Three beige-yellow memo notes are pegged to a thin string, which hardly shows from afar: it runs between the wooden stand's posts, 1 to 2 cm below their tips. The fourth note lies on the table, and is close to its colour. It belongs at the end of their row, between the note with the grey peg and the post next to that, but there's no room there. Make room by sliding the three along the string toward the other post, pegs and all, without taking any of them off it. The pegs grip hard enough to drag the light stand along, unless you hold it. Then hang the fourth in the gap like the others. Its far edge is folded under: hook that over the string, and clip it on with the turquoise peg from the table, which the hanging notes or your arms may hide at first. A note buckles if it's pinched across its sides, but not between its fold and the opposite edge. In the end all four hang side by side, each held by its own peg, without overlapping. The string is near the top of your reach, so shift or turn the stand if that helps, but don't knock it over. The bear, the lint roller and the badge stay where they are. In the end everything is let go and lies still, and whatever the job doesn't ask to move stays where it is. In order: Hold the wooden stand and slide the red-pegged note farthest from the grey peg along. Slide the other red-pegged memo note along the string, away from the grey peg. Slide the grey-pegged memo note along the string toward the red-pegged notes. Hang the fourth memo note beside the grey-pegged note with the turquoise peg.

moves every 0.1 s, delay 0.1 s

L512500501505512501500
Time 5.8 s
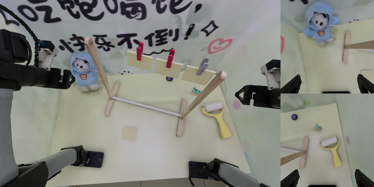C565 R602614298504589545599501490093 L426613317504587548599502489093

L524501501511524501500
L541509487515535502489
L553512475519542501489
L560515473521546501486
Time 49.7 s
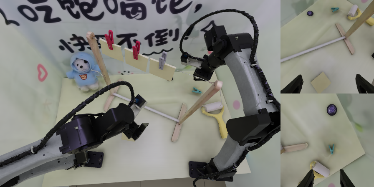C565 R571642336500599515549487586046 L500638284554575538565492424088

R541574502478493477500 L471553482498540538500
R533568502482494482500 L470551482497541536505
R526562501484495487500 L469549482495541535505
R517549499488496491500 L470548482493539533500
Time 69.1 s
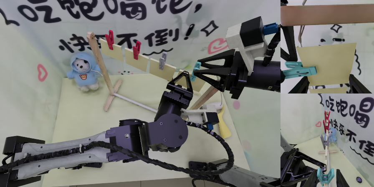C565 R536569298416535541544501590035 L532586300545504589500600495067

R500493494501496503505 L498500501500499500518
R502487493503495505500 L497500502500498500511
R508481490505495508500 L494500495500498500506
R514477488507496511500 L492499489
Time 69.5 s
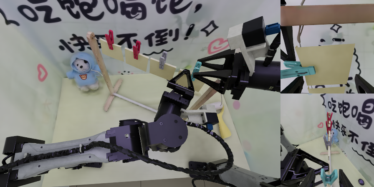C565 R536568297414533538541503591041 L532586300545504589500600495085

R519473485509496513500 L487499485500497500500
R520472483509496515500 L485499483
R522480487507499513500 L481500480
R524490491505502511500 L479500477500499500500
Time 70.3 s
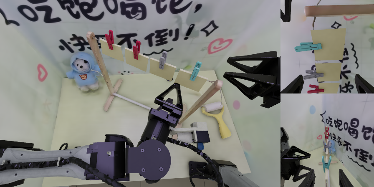C565 R548561292411512544544501590041 L524584289545503589501600496085

L500504499
L500504499
L500503499
L500502499
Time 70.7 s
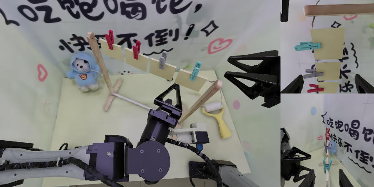C565 R548560292410511543543501590041 L523585289545503589501600496085

hold
hold
R500501502
hold
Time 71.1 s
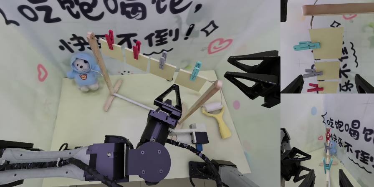C565 R548560292410510543543501590041 L523585289545504589500600496085

hold
hold
hold
hold
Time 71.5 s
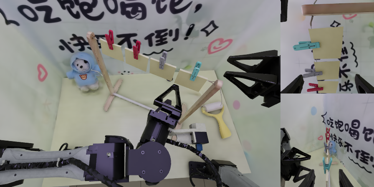C565 R548560292410511543543501590041 L523585289544504589500600496085

hold
hold
hold
hold
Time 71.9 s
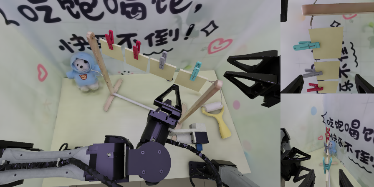C565 R548560292410511543543501590041 L523585289544504589500600496085

hold
hold
hold
hold
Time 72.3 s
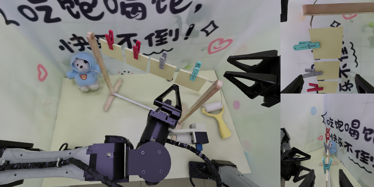C565 R548560293410511543543501590041 L523585289544504589500600496085

done
